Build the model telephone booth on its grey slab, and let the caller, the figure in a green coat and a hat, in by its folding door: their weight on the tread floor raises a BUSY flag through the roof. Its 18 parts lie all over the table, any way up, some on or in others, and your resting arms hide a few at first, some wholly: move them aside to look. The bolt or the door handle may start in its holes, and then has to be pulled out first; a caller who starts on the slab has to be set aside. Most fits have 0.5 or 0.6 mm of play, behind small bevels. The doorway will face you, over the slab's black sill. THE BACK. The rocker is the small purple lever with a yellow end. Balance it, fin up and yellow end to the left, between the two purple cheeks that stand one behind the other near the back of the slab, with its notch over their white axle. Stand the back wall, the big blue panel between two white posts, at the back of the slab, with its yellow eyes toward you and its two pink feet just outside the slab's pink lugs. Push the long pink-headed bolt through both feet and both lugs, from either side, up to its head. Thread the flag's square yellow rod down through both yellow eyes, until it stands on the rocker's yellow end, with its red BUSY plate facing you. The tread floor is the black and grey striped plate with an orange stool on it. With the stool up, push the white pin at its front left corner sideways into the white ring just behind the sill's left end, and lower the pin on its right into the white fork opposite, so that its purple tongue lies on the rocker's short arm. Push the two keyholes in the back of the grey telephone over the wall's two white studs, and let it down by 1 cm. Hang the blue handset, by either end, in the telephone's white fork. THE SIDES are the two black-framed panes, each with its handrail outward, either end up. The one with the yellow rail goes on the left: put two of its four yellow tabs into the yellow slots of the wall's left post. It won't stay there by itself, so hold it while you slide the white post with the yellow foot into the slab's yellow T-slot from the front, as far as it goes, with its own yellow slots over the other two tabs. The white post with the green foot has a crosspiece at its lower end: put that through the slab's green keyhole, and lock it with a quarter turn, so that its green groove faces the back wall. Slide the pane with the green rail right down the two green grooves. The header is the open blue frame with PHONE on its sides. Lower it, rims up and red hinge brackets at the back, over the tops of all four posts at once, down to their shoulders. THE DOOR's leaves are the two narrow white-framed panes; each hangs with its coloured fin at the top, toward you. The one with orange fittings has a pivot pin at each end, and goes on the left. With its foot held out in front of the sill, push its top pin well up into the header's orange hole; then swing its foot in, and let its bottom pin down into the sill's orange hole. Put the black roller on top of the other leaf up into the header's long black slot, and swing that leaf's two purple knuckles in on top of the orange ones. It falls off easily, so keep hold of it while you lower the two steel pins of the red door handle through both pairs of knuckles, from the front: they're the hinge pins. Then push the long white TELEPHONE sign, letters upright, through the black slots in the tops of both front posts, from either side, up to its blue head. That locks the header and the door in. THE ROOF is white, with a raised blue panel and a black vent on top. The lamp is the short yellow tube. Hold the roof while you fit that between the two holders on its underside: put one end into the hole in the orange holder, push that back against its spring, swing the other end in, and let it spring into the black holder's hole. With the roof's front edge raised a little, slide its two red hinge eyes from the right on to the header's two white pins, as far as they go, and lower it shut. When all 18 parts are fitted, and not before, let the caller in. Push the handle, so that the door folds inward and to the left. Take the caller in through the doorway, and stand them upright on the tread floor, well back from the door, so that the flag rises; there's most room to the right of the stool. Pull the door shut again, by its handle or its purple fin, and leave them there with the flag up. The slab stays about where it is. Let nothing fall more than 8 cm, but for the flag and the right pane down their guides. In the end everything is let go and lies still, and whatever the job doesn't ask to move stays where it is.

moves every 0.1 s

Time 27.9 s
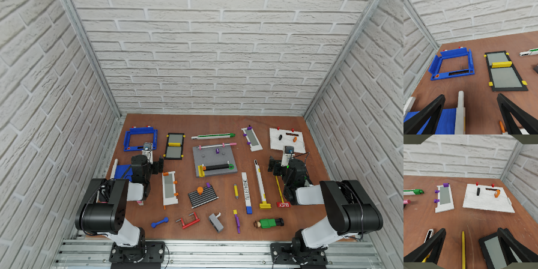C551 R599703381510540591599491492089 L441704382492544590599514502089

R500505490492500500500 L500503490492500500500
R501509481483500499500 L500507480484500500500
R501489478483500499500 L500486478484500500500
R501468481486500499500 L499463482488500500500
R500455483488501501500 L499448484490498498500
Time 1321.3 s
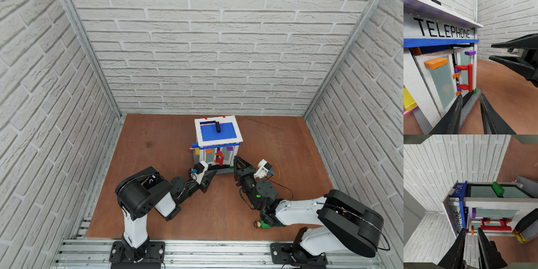C551 R538673361465498593501600503020 L517689359574499567567501426028

R502503496
R502503497
R502502497
R501501498
hold
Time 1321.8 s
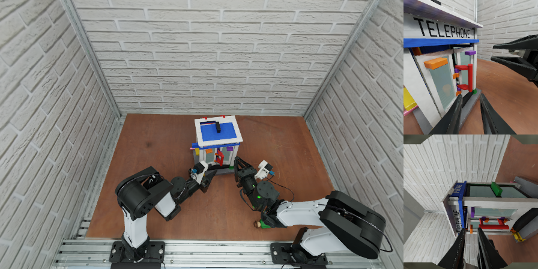C551 R538674360464499593502600502020 L517689359574499567567501426028

hold
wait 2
R499502500503500492500 L496511501494497505500
R498503500506500484500 L492524502488495510500
R497505500507501478488 L484528500482491514500
R496507499508501474488 L477533498477487518500
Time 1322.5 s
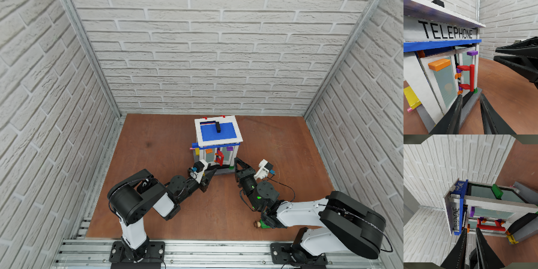C551 R538674360464499593516598507010 L515687359572504570570499428028

R494510500508501472495 L469525495477485519500
R494511500509501471500 L465520493477484519500
R494511501509501471500 L469519493481487516500
R494508500510501471500 L476522494484490514500
R494505500510500472500 L483527498485493513500
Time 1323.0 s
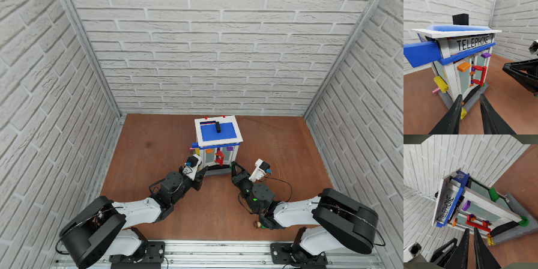C551 R536679359464504593550585516006 L506682358560518578579497439028

R494504500510500473500 L486524499486494511500
R494504501510500473500 L486516502488494510500
R493506501510500472500 L483511505489493509500
R493505501510500472500 L481508508489492509500
R492503501511500473500 L480507509489492510500
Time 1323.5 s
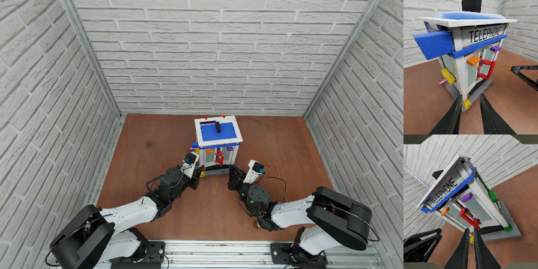C551 R535683358464507593576560525006 L501682359554528579583497444028

R492502501511500474500 L481506509489492509500
R492502501511499474500 L480505509489492509500
R492501501511499474500 L479506507489492509500
R492500501511499474500 L478505506489492509500
R492500501510499477500 L478503505489493508500
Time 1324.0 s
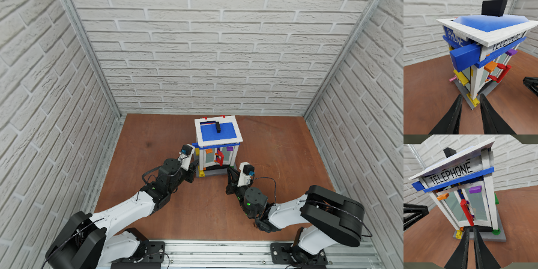C551 R533686356464510593590530532006 L496680363547535581587498451028

R492500501509499480500 L477502504489493508500
R493500502507499484500 L477501503489493507500
R493499502506500487500 L478501501488494507500
R492498504506499490500 L478503498487494507500
R491500506505499491500 L477505496486494508500
